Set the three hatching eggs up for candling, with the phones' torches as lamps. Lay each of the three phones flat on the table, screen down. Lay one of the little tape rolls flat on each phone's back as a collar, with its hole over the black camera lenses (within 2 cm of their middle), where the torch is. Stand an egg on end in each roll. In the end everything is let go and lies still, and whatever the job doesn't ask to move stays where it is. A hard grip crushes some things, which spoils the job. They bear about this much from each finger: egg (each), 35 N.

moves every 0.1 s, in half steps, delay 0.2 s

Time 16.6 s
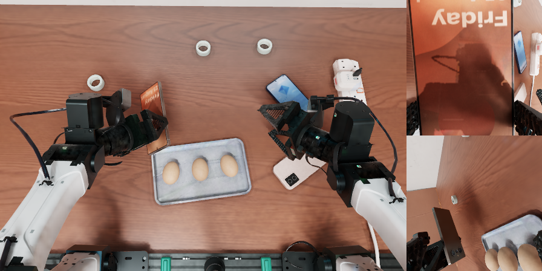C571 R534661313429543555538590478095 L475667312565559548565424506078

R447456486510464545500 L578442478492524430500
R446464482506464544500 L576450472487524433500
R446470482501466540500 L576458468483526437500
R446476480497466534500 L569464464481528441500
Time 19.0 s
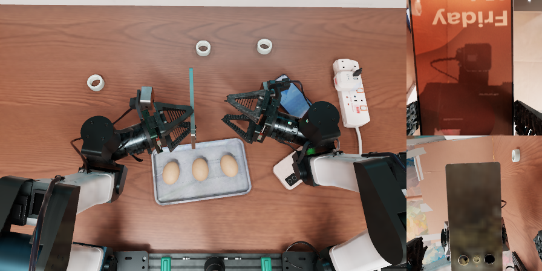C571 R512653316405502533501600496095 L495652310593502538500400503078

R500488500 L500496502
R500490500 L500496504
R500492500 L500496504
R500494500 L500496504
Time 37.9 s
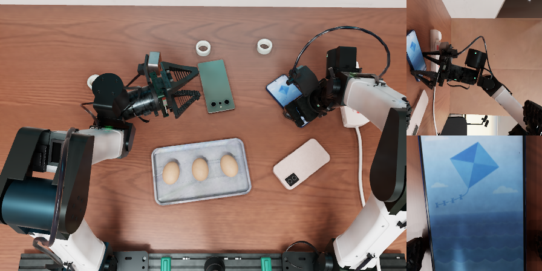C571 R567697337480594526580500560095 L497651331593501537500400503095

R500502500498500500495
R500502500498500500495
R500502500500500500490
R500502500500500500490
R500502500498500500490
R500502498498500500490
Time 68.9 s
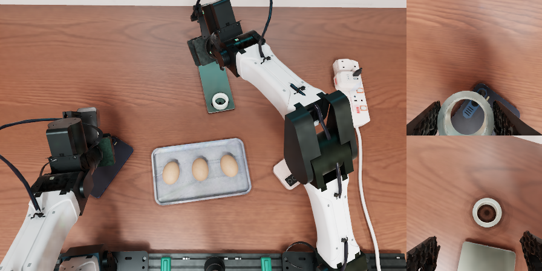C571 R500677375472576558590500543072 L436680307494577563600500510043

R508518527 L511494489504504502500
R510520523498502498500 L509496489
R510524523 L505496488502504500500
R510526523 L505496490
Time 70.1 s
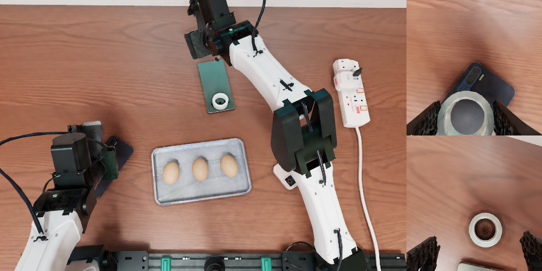C571 R499680381473578557590500543072 L438682301495578563600500508043

R506510505 L502494504
R498504502 L502496504
R496498500 L502496504
R496496498 L502496504
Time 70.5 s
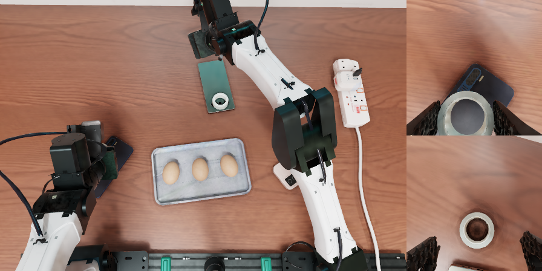C571 R501682382474578557591500541072 L438681301495577564600500508043

R496498498 L502496504
R496498498 L502496504
L502496504
R496498498 L500496502
L500496502
L498496502
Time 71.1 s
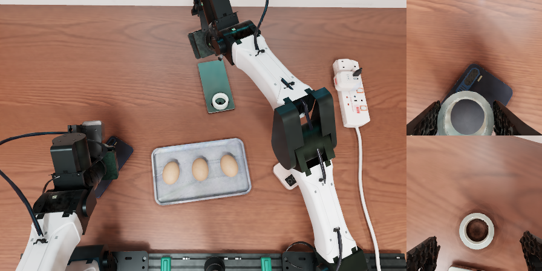C571 R501682382474578557591500541072 L439681301496577564600500507043

L498496502
R496506504 L499502516
R497516508 L498508530
R495534510 L500522544
R493550511 L500526548
R493554509 L498524544
R495538506 L496514530
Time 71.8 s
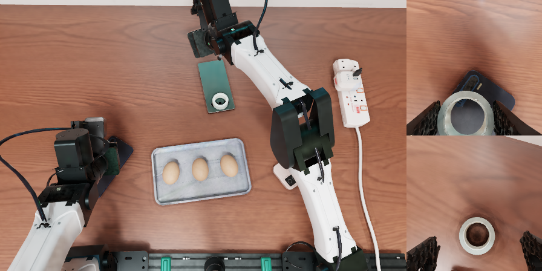C571 R500685384474578557591500541072 L439685306496577564600500506043

R496526506 L498514522
R497518508 L498514520
R497520508 L497518514
R496526506 L497520508
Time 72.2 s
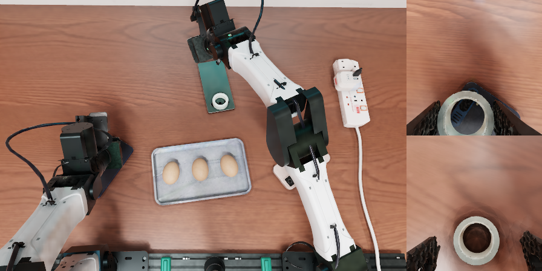C571 R500690384474578557591500541072 L439688310497576564600500505043

R498528504 L496522504498498500500
R498522502 L498520500
R498518502 L498522496
R498520502 L498524494
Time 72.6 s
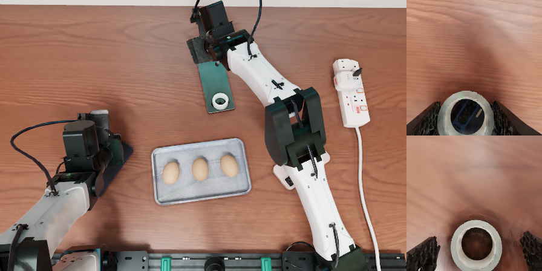C571 R500693385474578557591500541072 L439690312497576565600500505043

R500526500 L497526492
R500524500 L499526486494498500500
R500518498 L499524484494498500500
R500514500 L499522484494498500500
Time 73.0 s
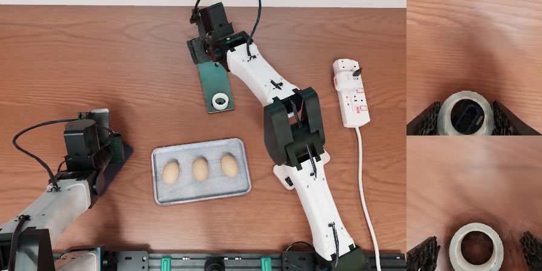C571 R499695385474578557591500541072 L439691313497575566600500505043

R500510500 L499524482494498500500
R500512500 L499524482494498500500
R500510500 L497518484494498500500
R500508500 L497508492
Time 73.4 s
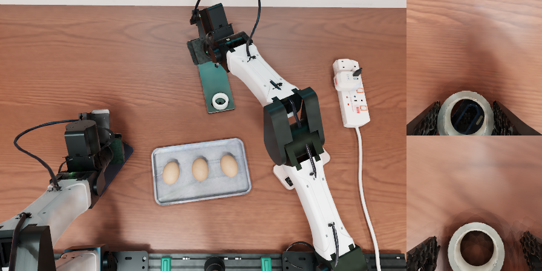C571 R499695385474578557591500541072 L439692312497576565600500505043

R500506500 L498502498
hold
hold
hold
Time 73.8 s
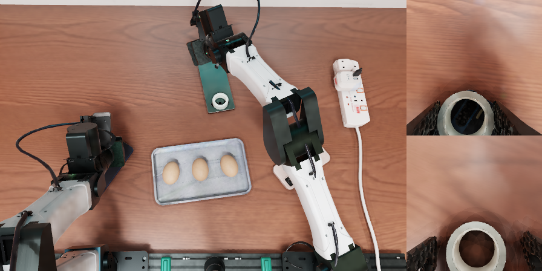C571 R499696385474578557591500541072 L439693311497577564600500505043

hold
R500500500500500500495 L498502498500500500529
R500500500500500500495 L498502498500500500529
R500500500500500500490 L498500500500500500516
R500500500500500500490
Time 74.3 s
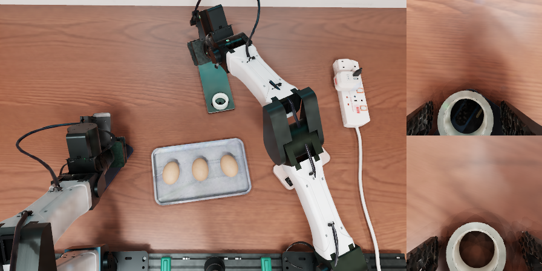C571 R499696385474578557591500541067 L439694311497577564600500505071

R500500500500500500490
R500502498500500500490
R500502500500500500490
R502502498500500500490
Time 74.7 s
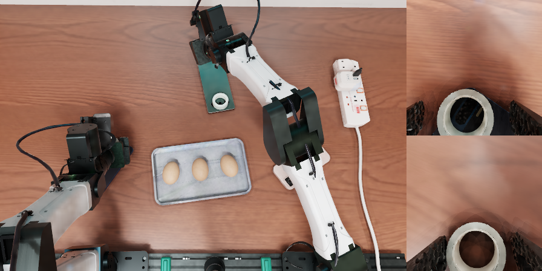C571 R499696386474578557591500541051 L439694311497577564600500505072

R502504496498500500490
R502504496498500500490
R502504496498500498495
R502504496498500498495
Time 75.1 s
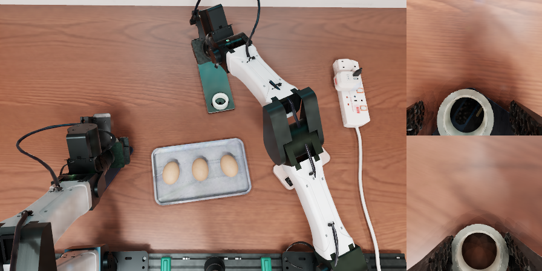C571 R499696386474577558591500541043 L439694311497577564600500505072

R502494498500500500495
R500482500502500502505
R498456504506500504500
R496430506510500505500
R496402504515500507500
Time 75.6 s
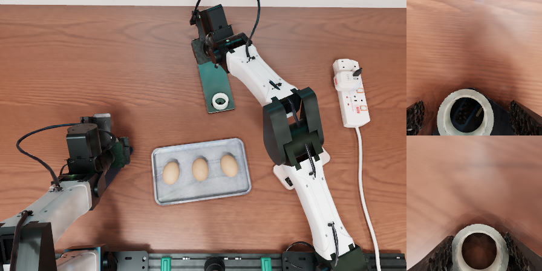C571 R499696386474577558591500541043 L439694311497577564600500505072

R496374504517500509500
R505358490519500509500
R516354471519502509500
R526376450517504507500
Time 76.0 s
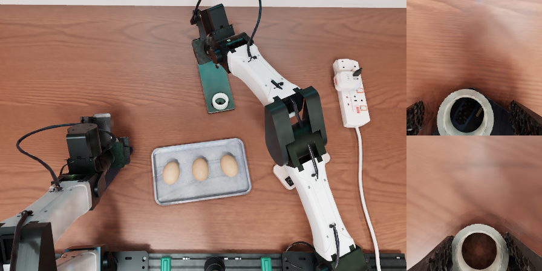C571 R500691384474577559591500541043 L439694311497577564600500505072

R533402439512504505500
R539428433508504503500
R541442430506506504500
R541444430506506504500
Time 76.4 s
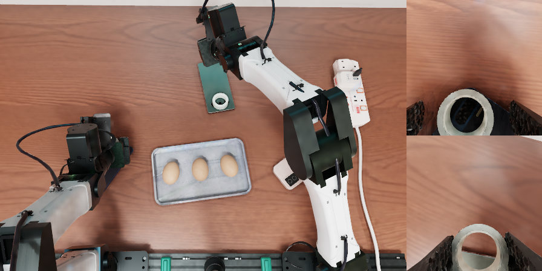C571 R505681373473574561591500541043 L439694311497577564600500505072

R541442432508508503500
R529438458510508505500
R531442457510508505500 L500490504504500500500
R536448451508508505500 L501482508506500500500
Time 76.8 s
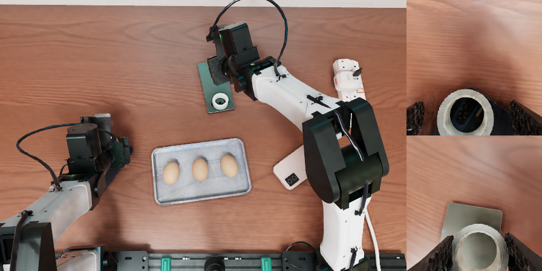C571 R511681361474576560591500541043 L439694311497577564600500505072

R545452436506510504500 L501474510510500501500
R533448459508508505500 L501474510510500501500
R535448461510510505500 L499458514516498501500
R538454453510510505500 L499444516520498500500
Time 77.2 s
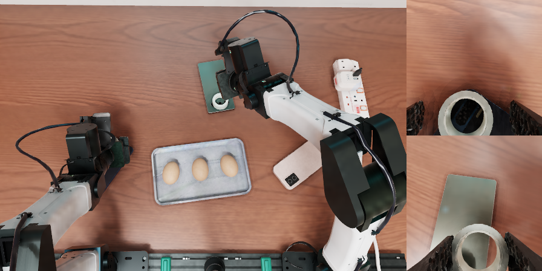C571 R516680350475577559592500540043 L439692311497575566600500505072

R549460438506510504500 L499430518524498500500
R537458461508510503500 L501448512518498501500
R537458463510510505500 L512454499514498501500
R542464452508510503500 L523452488512498501500
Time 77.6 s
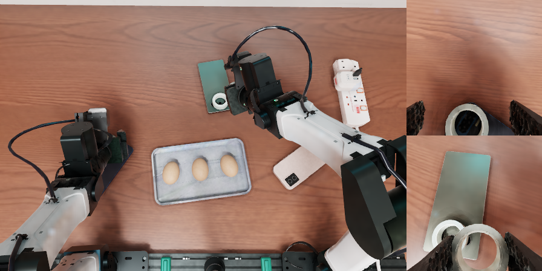C571 R521679340475577559592500539043 L439683314496568573600500505072

R551468436506512504500 L529440484516496501500
R537464461508510503500 L517456487514494499500
R537466461508510503500 L524472472508492497500
R542472452506512504500 L538488451500490498500
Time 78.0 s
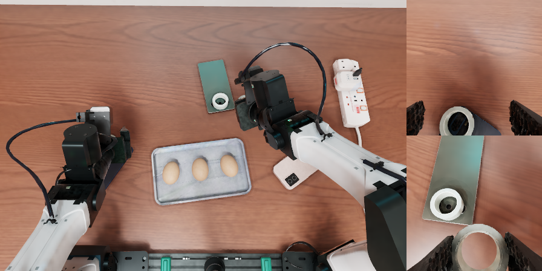C571 R527678329476577560593500537043 L444674313497561579600501503072

R549476440506512504500 L551484440502490498500
R539472459506512504500 L528490454504486498500
R539478457506510504500 L520500450502482498500
R544482448504510502500 L525512442498480500500
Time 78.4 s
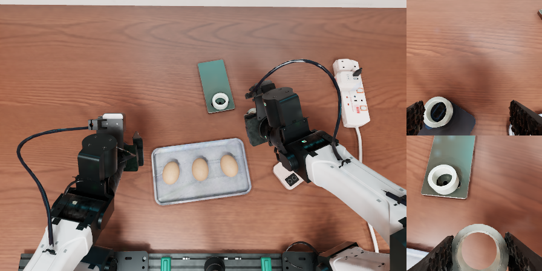C571 R532677320477577560593500536043 L454669306500560580600500500072

R551484436504510502500 L539508435500482500500
R538480455506510502500 L518504452504478498500
R538484455506510502500 L513496459508476497500
R542490446504510502500 L519490456510476497500
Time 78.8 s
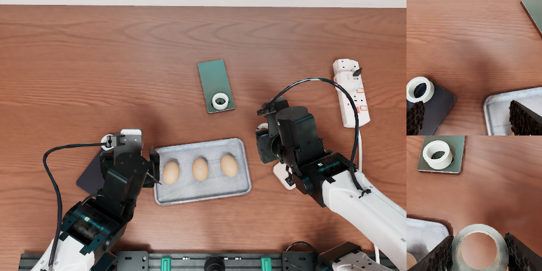C571 R538676310479577560594500534043 L463671297499563578600502499072

R549492434502512502500 L532484451512478495500
R537486457504510504500 L520472474515476491500
R537488457506510504500 L521474482517476489500
R540494449504510502500 L526480480517478491500
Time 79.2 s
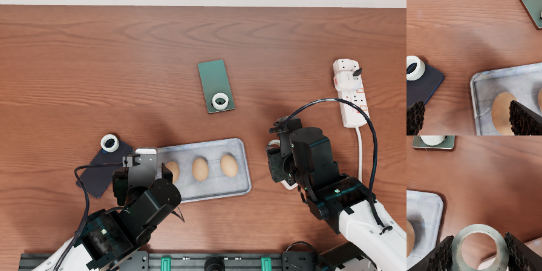C571 R544677299480577560595499532043 L469671288496563578600505501072

R545498434502510502500 L538484473515482491500
R533492459504508502500 L525484484515482489500
R529496466506506502500 L518490499515482487500
R527500466504506502500 L514498505515484487500
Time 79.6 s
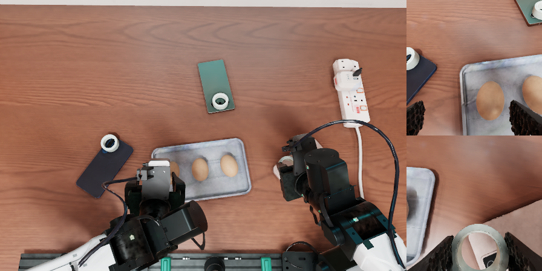C571 R550677289482577561596499529043 L475672283492561579600507504072

R527506460 L516506505511488493500
R520498472 L514504505509492493500
R516500477 L512502505509494493500
R511498481 L510498505508494495500
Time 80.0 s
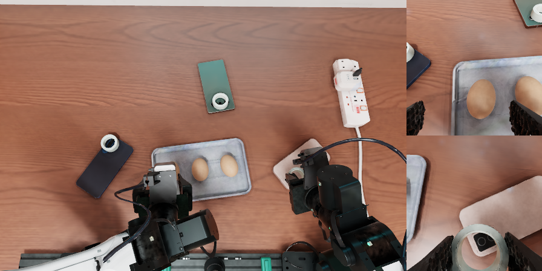C571 R555678283485577561597499526043 L477674282490559580599504509072

R507498485502500502500 L504502506508494497500
R507500487 L505502508508496497500
R509502487 L505500510508496497500
R509502487 L499504508506496502500
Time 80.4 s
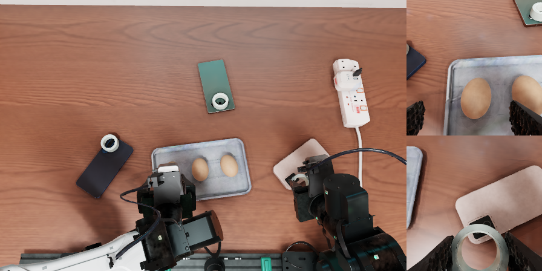C571 R557679280485578561597499525043 L480676283491559580599502510072

R507500487 L495508508
R503498492 L493504509
R500496496 L488502505
L486502503504498504500
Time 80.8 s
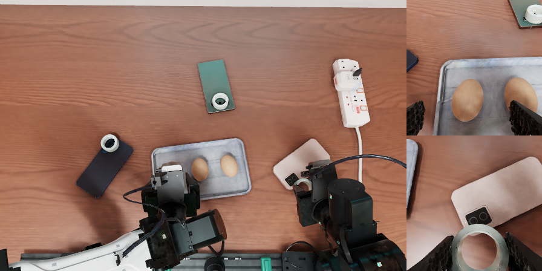C571 R558679278485578561597499525043 L482677284492558581599500510072

L486502503502498506500
L484502503502498506500
L484502503502498506500
L484502501502498506500
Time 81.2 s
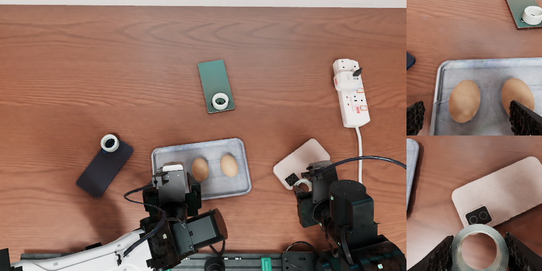C571 R558679278485577561597499525043 L482677284492558581600499510072

L486504501
L488504499
L492502499
hold
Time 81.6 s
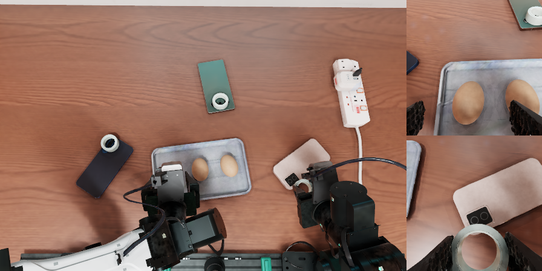C571 R558679278484577562597500525043 L480677284490557581599502510072

hold
hold
L500502500500506498500
L498504502500512498500
R499508514 L500510504498526500500
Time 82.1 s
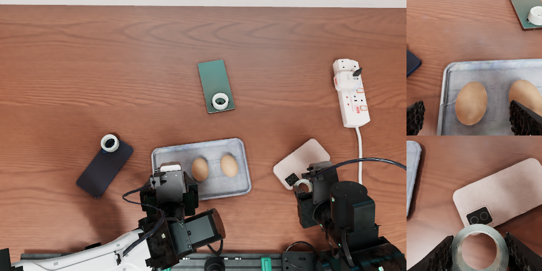C571 R558679278484577562597500525043 L480677284491557582599502510072

R496514528500502500500 L502518504496540504500
R493534541 L507536511493544509500
R493548541494504498500 L511550515491540515500
R498546526492504499500 L515550509489534519500
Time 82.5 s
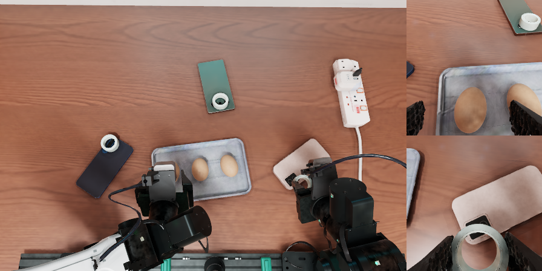C571 R557680283484575565597500525043 L479678287503553585600493500072

R501540510492504499500 L514554501489528517500
R500530506 L514550501491520511500
R500526506 L510548501491514509500
R500524504 L508542501493512507500
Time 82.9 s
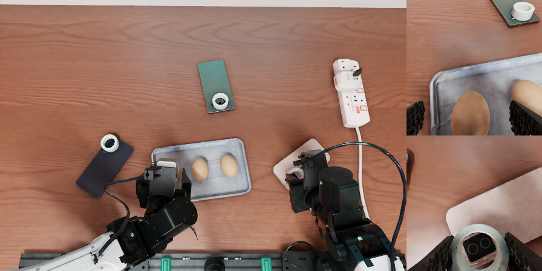C571 R556687286484576563597500525043 L480684290509554584599499490072

R500520502 L510534501492510503500
R500516502 L510530497492508503500
R500514502 L510526497494508500500
R502512502 L510524497494506498500
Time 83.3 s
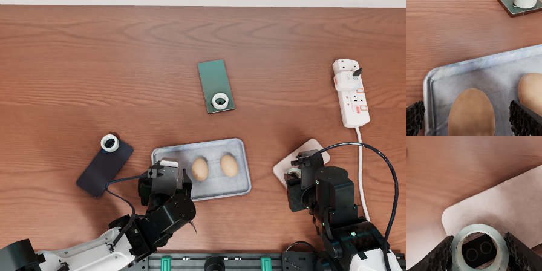C571 R556690287484577562597500525043 L479689291509555583599502488072

R502514500 L508528495494506500500
R500512500 L508528495494506500500
R502510500 L508522495494506500500
R500504502 L508514495494506500500
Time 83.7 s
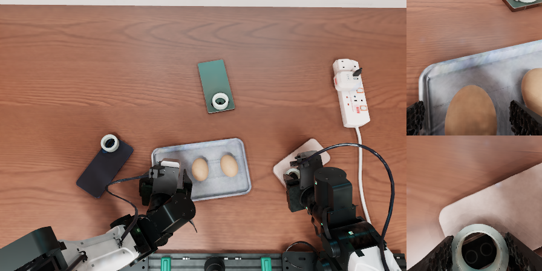C571 R556692287484577562597500525043 L479692291510555583599501488072

L510510497496506498500
L512508497496506498500
L510510497494506498500
L510508495494506498500
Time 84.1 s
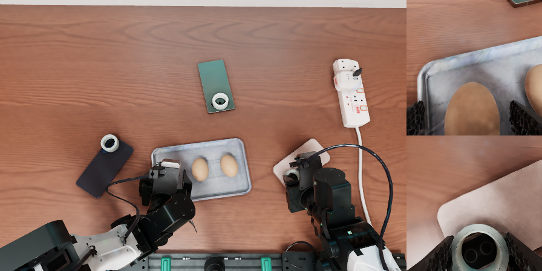C571 R556692287485577562597500525043 L479692291509555583599502487072

L510508497496504498500
L508504497
L506502500
L506498500
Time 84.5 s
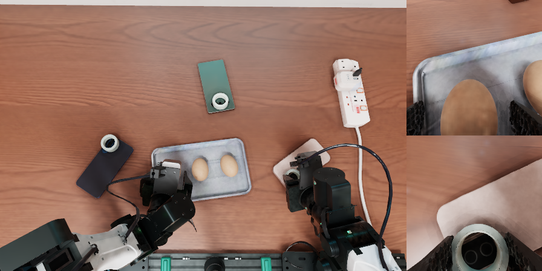C571 R556693287485577562597501523043 L480694290511557581599502486072

L506498500
L506498500
L504498502
L504498502
L504498502
L504498502
L504498502
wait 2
